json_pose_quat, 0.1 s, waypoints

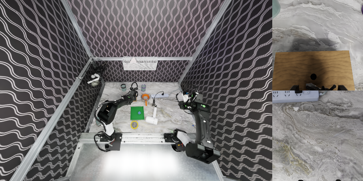R 240 -350 227, 57 0 -82, 0 -100 1, 36. L 419 116 89, 69 -2 -72, 0 -100 3, 45. Camera -126 58 887, 63 1 -78, 1 -100 -1
{"right": {"position": [0.240, -0.350, 0.227], "rotation": [0.003, 0.954, 0.003, 0.298], "gripper": 0.036}, "left": {"position": [0.419, 0.116, 0.089], "rotation": [0.015, 0.929, 0.007, 0.371], "gripper": 0.045}}

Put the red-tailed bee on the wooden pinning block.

{"right": {"rotation": [0.004, 0.954, 0.002, 0.300]}, "left": {"position": [0.415, 0.126, 0.064], "rotation": [-0.008, 0.934, 0.017, 0.356], "gripper": 0.044}}
